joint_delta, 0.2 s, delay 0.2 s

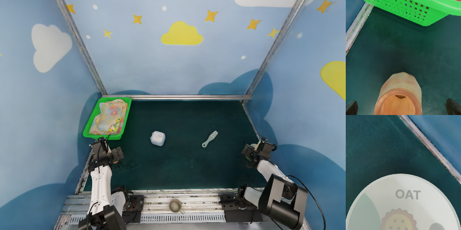R joints -29 67 22 -2 4 5, 254 -458 59, 56 -39 -73, -57 -82 0, 93. L joints 25 51 30 -32 0 -2, 225 408 101, 54 25 -80, 43 -90 0, 94. Camera -117 63 877, 64 -2 -77, -1 -100 1

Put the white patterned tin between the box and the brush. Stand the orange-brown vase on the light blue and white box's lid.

R493554485558494495501 L500526472558498502501
